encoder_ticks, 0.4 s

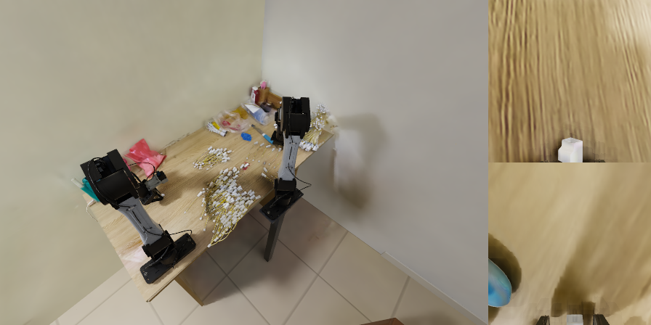R joints -46 106 61 -36 4 19, 292 -444 17, 11 -14 -98, -77 -63 0, 28. L joints -3 103 53 -42 30 92, 287 225 15, 7 -50 -86, -98 -17 2, 29. Camera -354 126 829, 59 -31 -75, -47 -88 0
1525,3249,2745,1639,2088,2264,28,2019,3224,2651,1575,2392,3095,29

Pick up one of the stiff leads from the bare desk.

1523,3252,2739,1631,2083,2259,28,2018,3227,2650,1575,2390,3092,28
